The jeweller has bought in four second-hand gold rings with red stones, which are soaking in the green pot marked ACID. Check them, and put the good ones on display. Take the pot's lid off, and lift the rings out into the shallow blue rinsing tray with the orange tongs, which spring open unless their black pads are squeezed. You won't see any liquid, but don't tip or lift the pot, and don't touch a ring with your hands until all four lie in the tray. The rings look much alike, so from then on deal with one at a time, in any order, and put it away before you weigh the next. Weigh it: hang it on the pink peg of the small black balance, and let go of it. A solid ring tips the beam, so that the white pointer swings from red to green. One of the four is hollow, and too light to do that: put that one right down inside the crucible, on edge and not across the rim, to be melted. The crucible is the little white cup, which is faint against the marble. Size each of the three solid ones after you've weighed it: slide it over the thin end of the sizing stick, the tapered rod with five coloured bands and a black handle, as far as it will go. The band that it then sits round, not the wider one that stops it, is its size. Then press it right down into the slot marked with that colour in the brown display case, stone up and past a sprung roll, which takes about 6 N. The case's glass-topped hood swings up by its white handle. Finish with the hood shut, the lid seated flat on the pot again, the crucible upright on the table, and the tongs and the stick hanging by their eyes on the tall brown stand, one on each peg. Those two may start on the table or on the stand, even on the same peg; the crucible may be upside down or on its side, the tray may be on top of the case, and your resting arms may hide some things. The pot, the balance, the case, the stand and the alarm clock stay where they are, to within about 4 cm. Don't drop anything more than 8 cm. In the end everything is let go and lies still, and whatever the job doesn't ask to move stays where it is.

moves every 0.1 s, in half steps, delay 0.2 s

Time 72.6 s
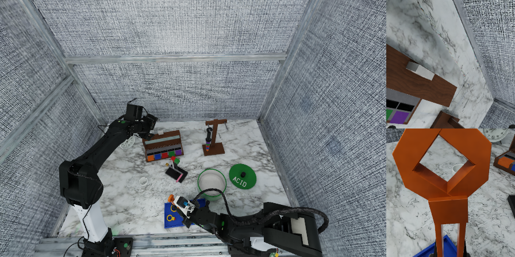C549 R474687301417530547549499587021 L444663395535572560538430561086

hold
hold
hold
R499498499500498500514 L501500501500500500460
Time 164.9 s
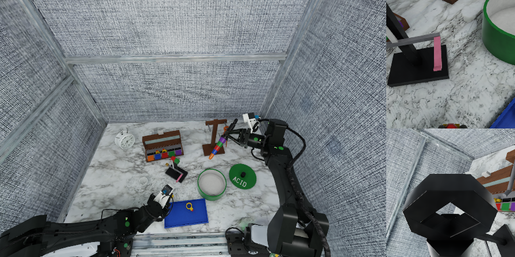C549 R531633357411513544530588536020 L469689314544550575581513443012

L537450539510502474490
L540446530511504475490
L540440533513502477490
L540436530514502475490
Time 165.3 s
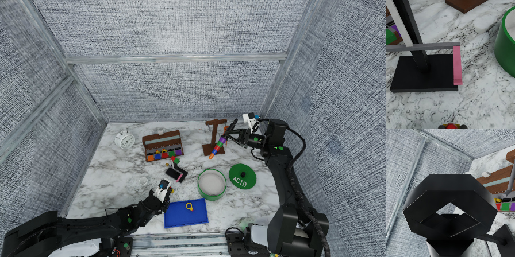C549 R531633357411513544530588536020 L468691320544547576585506448012

L541430526514502475490
L539426522516502474490
L538428521514502475490
L536430519514502475490
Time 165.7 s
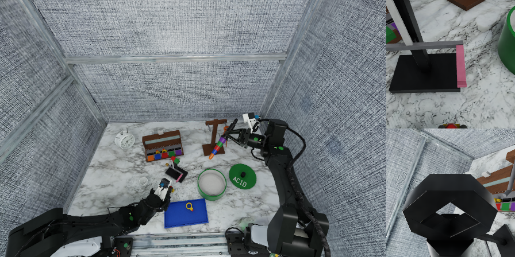C549 R531633357411513544530588536020 L468692321543548576585506448012

L536430519514502475490
L532438518513502477490
L522454512510502482490
L512472508507502490490
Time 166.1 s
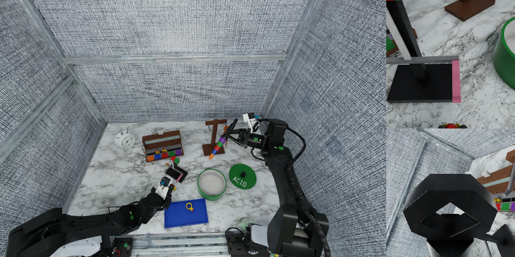C549 R531633357411513544530588536020 L471688323545544577585503448012

L506484503504502493490
L504490501
L503494500
hold
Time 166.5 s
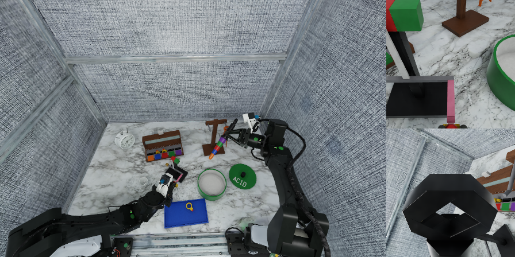C549 R531633357411513544530588536020 L473684324548539578585500448012

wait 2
L500498503
L503498505
L506498511
L509498514
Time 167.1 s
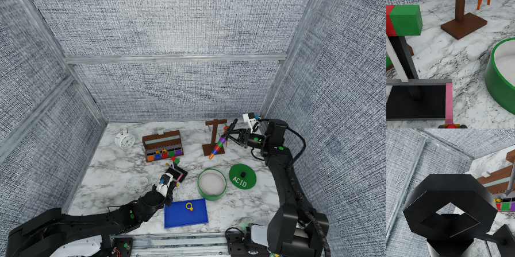C549 R531633357411513544530588536020 L473683324549538578585499447012

L511504515501502501490
L512510516
L514514521
L520510526
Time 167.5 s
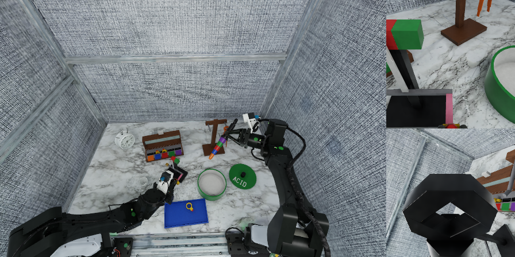C549 R531633357411513544530588536020 L474681326550536579585499447012

L520512526501500499490
L517518523
L509532514499500501490
L503538508497500503490
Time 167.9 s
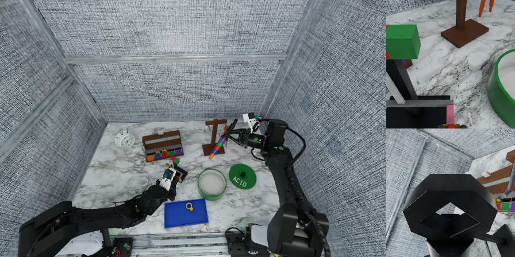C549 R531633357411513544530588536020 L477683330549536579585499447012

L502526504
L500518503
L499512501
L497514500
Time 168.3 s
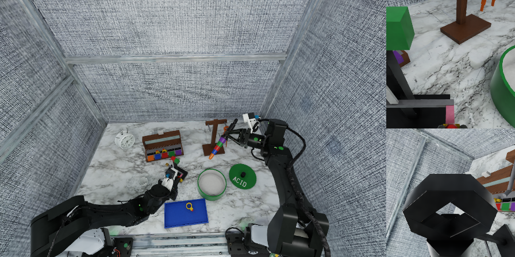C549 R531633357411513544530588536020 L478686332549537579585499447012

L499516499
L496518499
L496518499
L497512497
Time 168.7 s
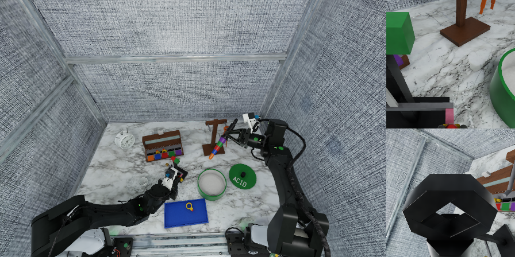C549 R531633357411513544530588536020 L478686332550536579585499447012

L497508497
L497506497
L497506497
L497506497
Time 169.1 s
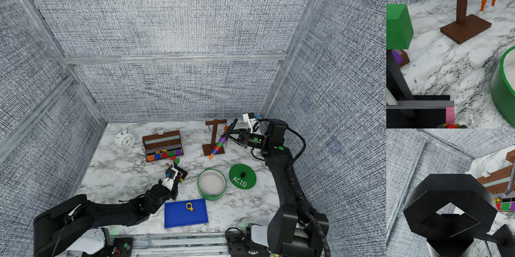C549 R531633357411513544530588536020 L478687332549537579585499447012

L497506497
L497506497
L497506497
L497506497
L499504499
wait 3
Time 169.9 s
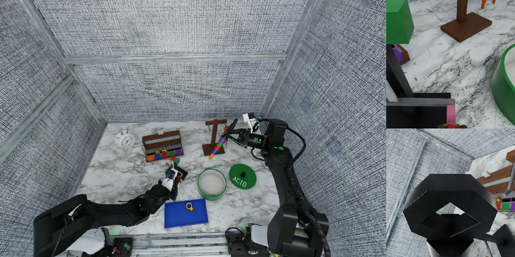C549 R531633357411513544530588536020 L477688332549538579585499447012

L500500500500500500530
L500500500500500500530
L500500500500500500524
hold
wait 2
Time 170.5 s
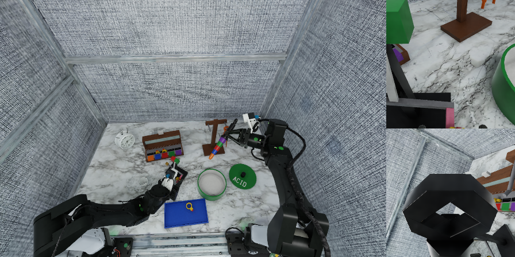C549 R531633357411513544530588536020 L477688332549538579585499447041

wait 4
L485516481491498510500
L467530462481498518500
L458534454465498530500
L455528451451498537500
L467514462444498538500
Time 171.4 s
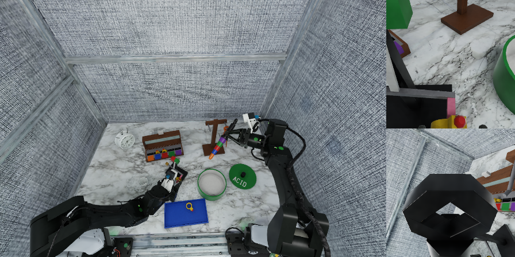C549 R531633357411513544530588536020 L475689329547543577585501447041

L477500469441498539500
L474498469440498540500
L466498469438498542500
L479484487446496533500
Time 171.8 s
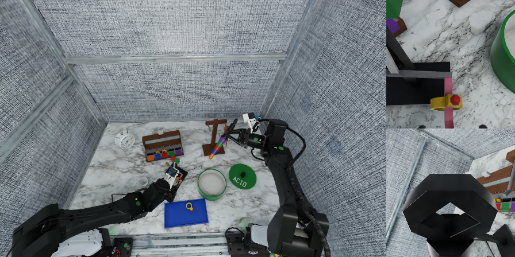C549 R531633357411513544530588536020 L475687326541564566584502446041

L497472503456496525500
L496480499470496516500
L488494489479496511500
L476512479485498511500
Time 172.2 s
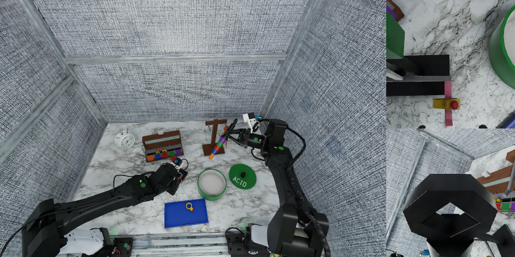C549 R531633357411513544530588536020 L477680329532579552584501446041

L479510484488496508500
L484504491492496506500
L487500494493496505500
L490498496496496502500
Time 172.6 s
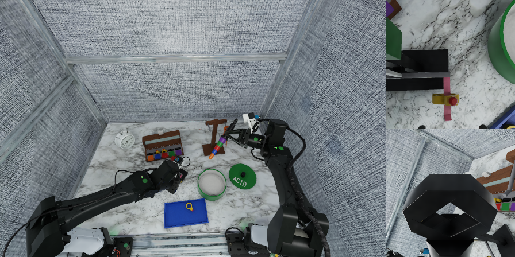C549 R531633357411513544530588536020 L476681328530583548584501446041

L496494499
L499494501
L503492503
L503492503
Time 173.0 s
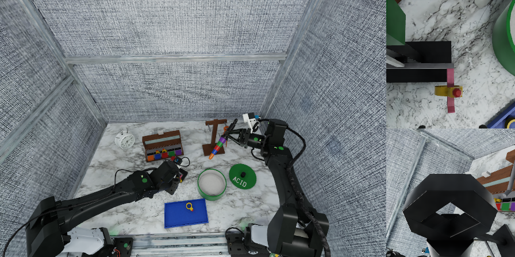C549 R531633357411513544530588536020 L474682327527585546585501447041

L503494503
hold
hold
L504510514514498515500
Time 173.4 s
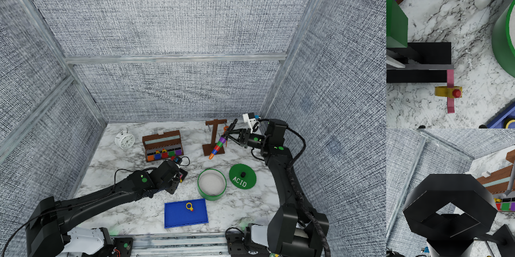C549 R531633357411513544530588536020 L474681327527585546585501448041

L504522528527494530500
L514536526530496538500
L522546520528500538500
L521536519520502526500
L518526522513502512500
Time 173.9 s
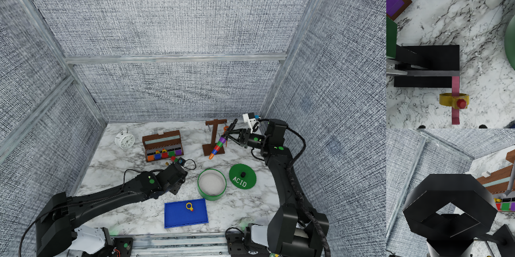C549 R531633357411513544530588536020 L476685329517584552585515449041

L510520522510502507500
L505522518506502505500
L501520514505502507500
L498518511505500507500
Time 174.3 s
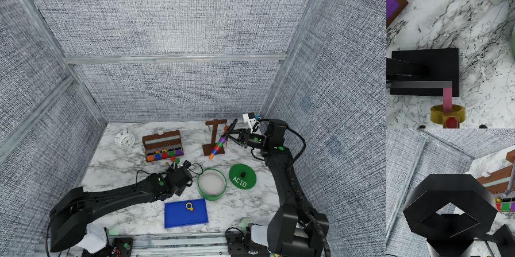C549 R531633357411513544530588536020 L478690330512583555583521449041

L496512510505500507500
L496510507505500507500
L496510507505500507500
L496510507505500507500
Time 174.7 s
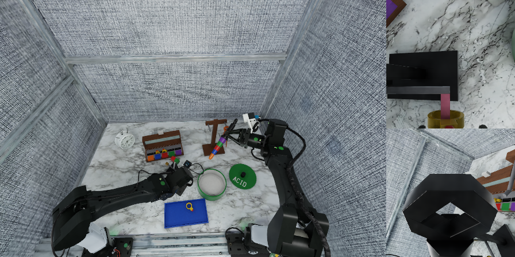C549 R531633357411513544530588536020 L479691331512582555583522449041

L496508504503502505500
L497504503
hold
L497504500
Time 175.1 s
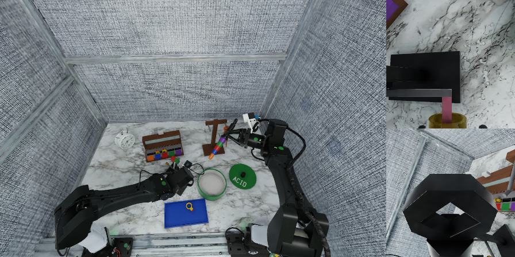C549 R531633357411513544530588536020 L479692332511582556583524449041

L496504499
L497506497
L497506497
L496506496
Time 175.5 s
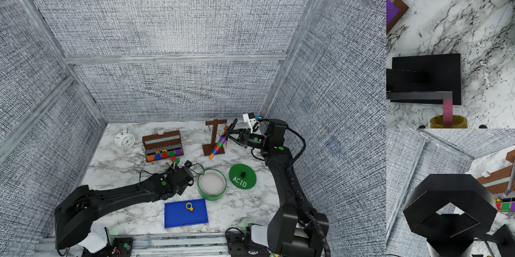C549 R531633357411513544530588536020 L479691332511581557582525449041

L496506496
L497506497
L497502497
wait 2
L500500500500498500460
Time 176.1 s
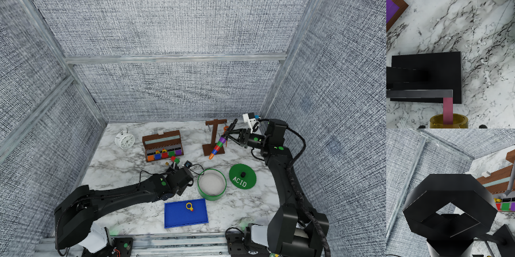C549 R531633357411513544530588536020 L478692332511582557582525449041

L500500500500498500460
L500500500500500500480
L501500493497500500489
L501500493497500500489
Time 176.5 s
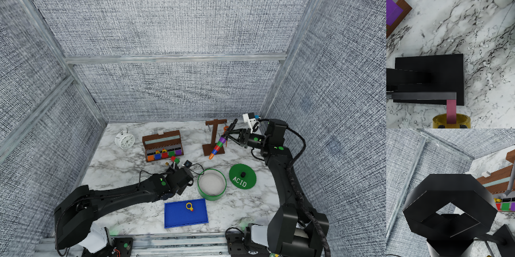C549 R531633357411513544530588536020 L478691333510581558582526450012

L501500493497500500489
L501500493
L501500493
L501500493
L501500493
L506490484484504485490
L510480477470508470490
L506464481467506462490
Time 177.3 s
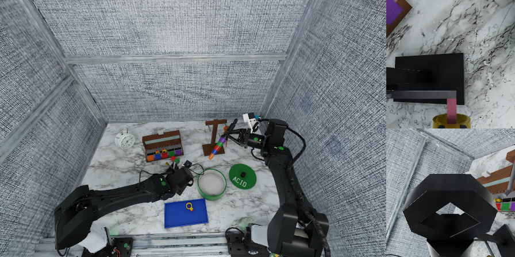C549 R531633357411513544530588536020 L478691332510581558582526450012

L499452489471502458490
L491454484483500468490
L485462475493498481490
L482478454494498489490
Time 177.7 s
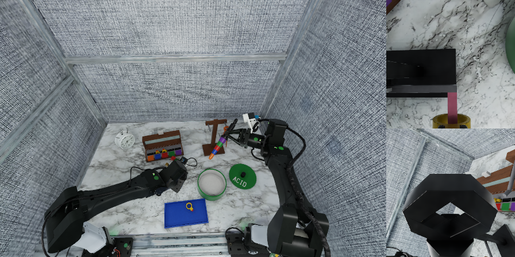C549 R531633357411513544530588536020 L477688332522586547585507448012

L480484444492498490490
L503464440487500472490
L528442442482502457490
L573396464488514433490
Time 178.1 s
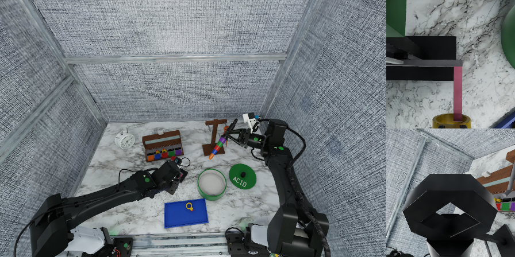C549 R531633357411513544530588536020 L473685326525586544586501450012

L611362481494524417490
L636336504512536409490
L653308524527542404490
L642308536536542409490
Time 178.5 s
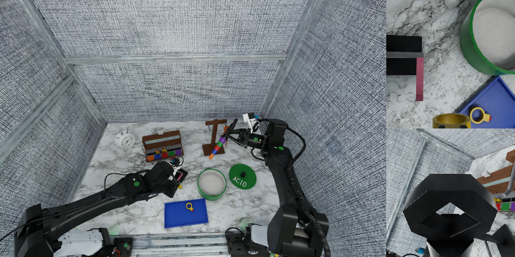C549 R531633357411513544530588536020 L480676320548580536581476447012

L630318541541540419490
L598364540535532440490
L577396537527524457490
L562406539522516469490
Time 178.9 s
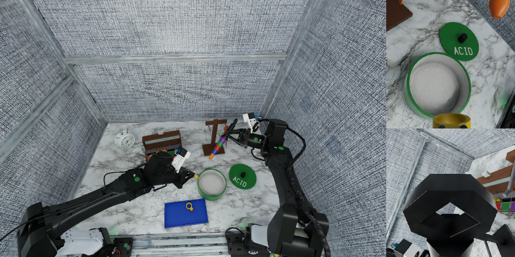C549 R531633357411513544530588536020 L497658325576555533561456434012

L556404545520510478490
L543412533519508479490
L528428520518506483490
L513450506515506486490
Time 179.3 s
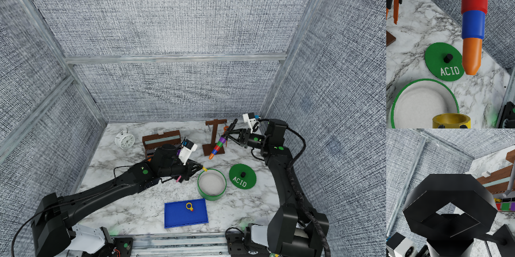C549 R531633357411513544530588536020 L505652331582547532554453430012

L512454505514506488490
L512454505514506488490
L512454505514506488490
L512454505514506488490
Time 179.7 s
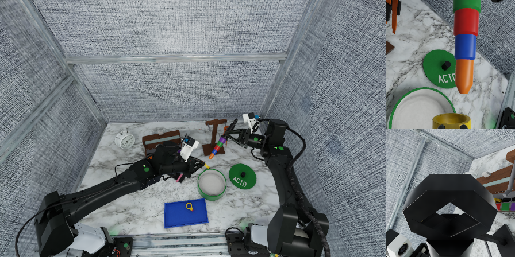C549 R531633357411513544530588536020 L506650332583546532553454429012

L509458505511506488490
L506470503508504491490
L503484500504502496490
L501494499
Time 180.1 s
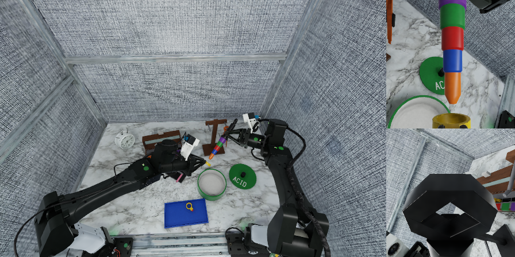C549 R531633357411513544530588536020 L508646332585541532549455426012

hold
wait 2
L500494503
L505490507
L503492505
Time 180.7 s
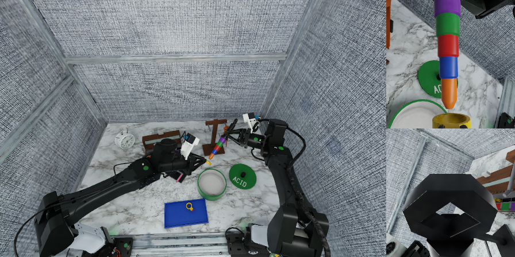C549 R531633357411513544530588536020 L508645332586539532548455425012

L503502508
L506510511495498503490
L509508514
L508504515
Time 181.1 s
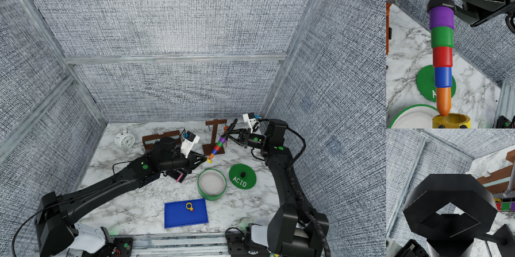C549 R531633357411513544530588536020 L509642333587538532548455424012

L508502515
L508500515
L509498514
L509498514
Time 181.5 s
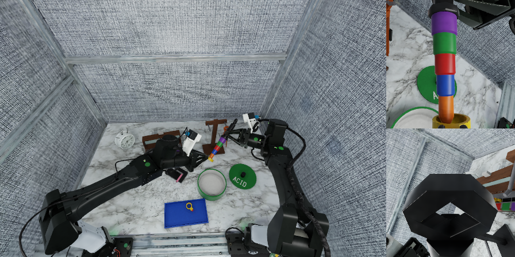C549 R531633357411513544530589536020 L510641335586539532548455425012

L508500512
L509500514
L509500514
L508500512
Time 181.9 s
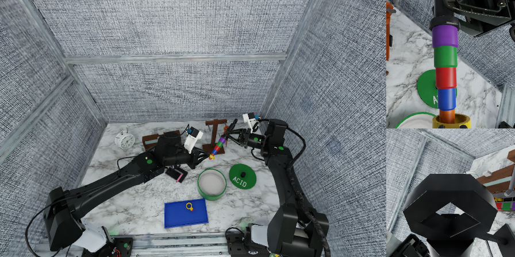C549 R531633357411512543530589536020 L512640337587538532548455425012

L508502512
L509500514
L511498515
L511494515
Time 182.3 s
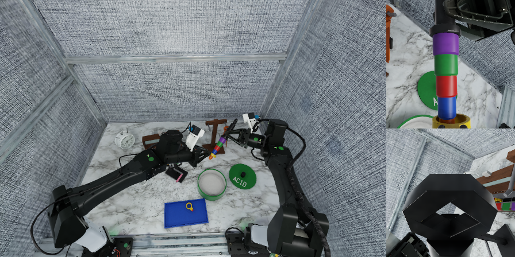C549 R531633357411513544530588536020 L513639338586539532549455425012

L509494514
L508496512
L509494514
L509494514
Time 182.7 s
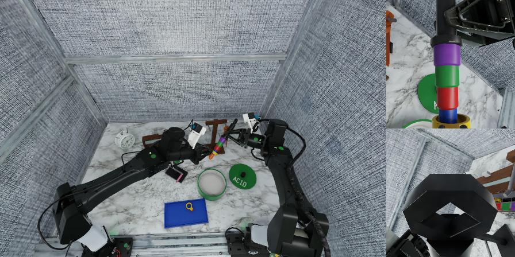C549 R531633357411513544530588536020 L515638340586539532549455425012

L509496514
L509496514
L511492512
L512490514
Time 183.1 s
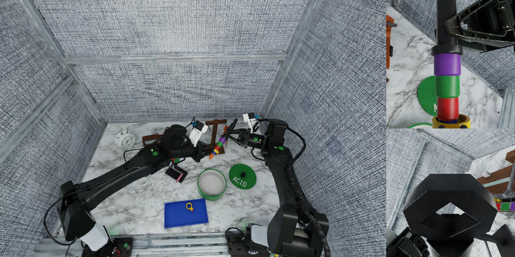C549 R531633357411513544530588536020 L516637342586540532549455425012

L511490515
L511490512
L511492512
L511492512
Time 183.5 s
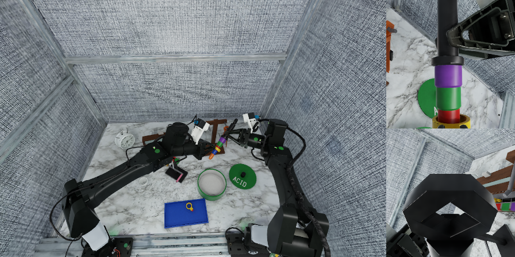C549 R531633357411513544530588536020 L518636344586540532549455426012

L509492514
L508494512
L511490512
L514488515
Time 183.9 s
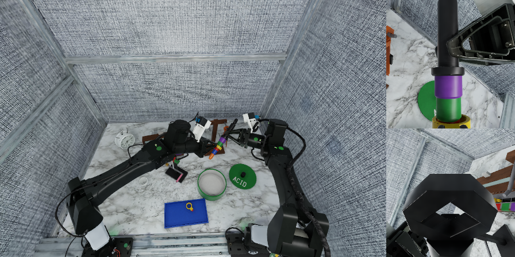C549 R531633357411513544530588536020 L519635345586540532549454426012

L514484515
L512486514
L511488512
L509490511
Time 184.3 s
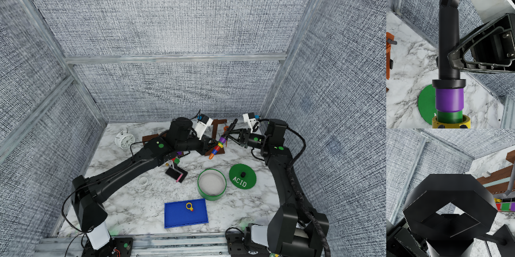C549 R531633357411513544530588536020 L521634347586540532549455426012

L509490511
L511490512
L512488514
L514484515
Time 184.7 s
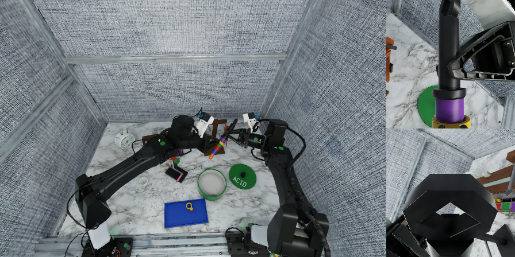C549 R531633357411513544530588536020 L522633349585541532550454426012

L512484514
L511486512
L511486512
L511486512
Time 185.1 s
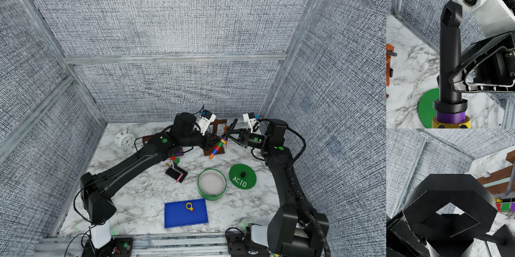C549 R531633357411513544530588536020 L524632351586541532549454426013

L509488511
L511486512
L512482514
L512482516
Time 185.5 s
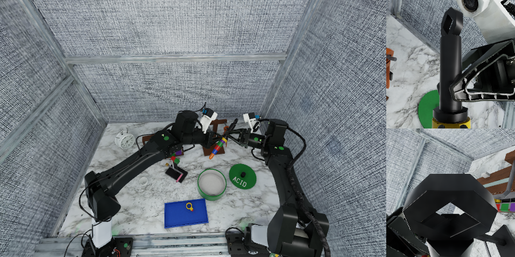C549 R532633357411513545531588536020 L525631352585542532550454426013

R496500499 L512478516505500494490
R494498497 L515474519505500494490
R493498496 L515472522507500493490
R494498495 L500500500500500500490
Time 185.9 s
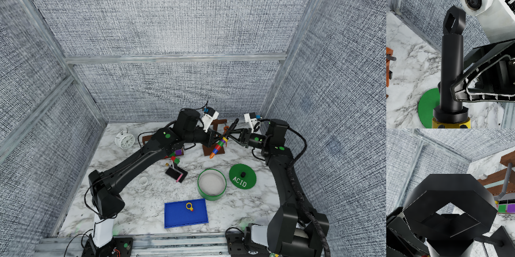C549 R533633358412513546532588535020 L526632353585544530550454427013

R490498493500492503490 L500500500500500500490
R490498491500492503490
R490498491500492503490
R488498492500492503490
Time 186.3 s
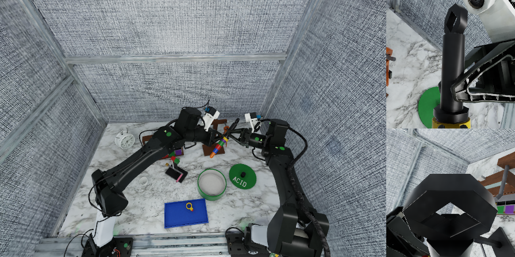C549 R533633358413514547533588535020 L527632353584545529550454427013

R491498492500492503490 L496488496508498491490
R491496492500494503490 L492478490516496482490
R491496492500494503490 L482486478516496482490
R497494497 L477492471513496485490
R506498503 L471508466507498490490
